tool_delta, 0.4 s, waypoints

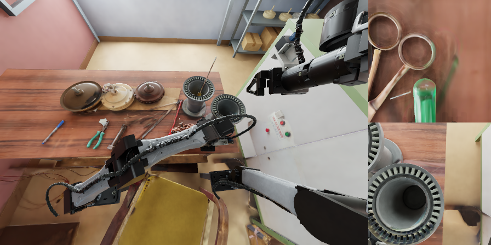R 274 272 252, -6 89 46, 100 2 9, 93. L 150 571 145, 24 97 10, -3 11 -99, 30. Camera 588, 4 91 42, 100 -5 0

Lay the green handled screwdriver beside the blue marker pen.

R500500500 L505500501501502500501
